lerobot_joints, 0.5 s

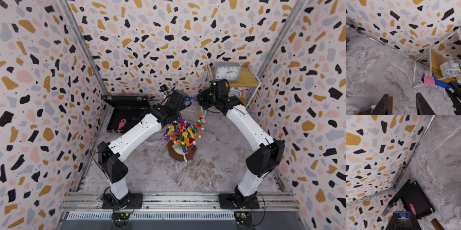R joints 21 102 104 -36 -7 83, 471 -93 311, 72 41 -56, -46 -32 -83, 12. L joints -44 102 105 -39 -33 -54, 414 35 332, 87 -10 -48, 18 -85 49, 34. Camera -129 62 879, 64 -2 -77, 0 -100 2
{"right_j1.pos": 21.4, "right_j2.pos": 102.5, "right_j3.pos": 104.5, "right_j4.pos": -36.2, "right_j5.pos": -7.1, "right_j6.pos": 83.0, "right_grip.pos": 13, "left_j1.pos": -44.1, "left_j2.pos": 101.7, "left_j3.pos": 105.2, "left_j4.pos": -38.8, "left_j5.pos": -32.5, "left_j6.pos": -53.6, "left_grip.pos": 37}

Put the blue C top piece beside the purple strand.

{"right_j1.pos": 29.2, "right_j2.pos": 107.1, "right_j3.pos": 108.1, "right_j4.pos": -32.3, "right_j5.pos": -4.5, "right_j6.pos": 98.1, "right_grip.pos": 0, "left_j1.pos": -44.2, "left_j2.pos": 102.2, "left_j3.pos": 105.8, "left_j4.pos": -37.9, "left_j5.pos": -33.7, "left_j6.pos": -53.8, "left_grip.pos": 37}
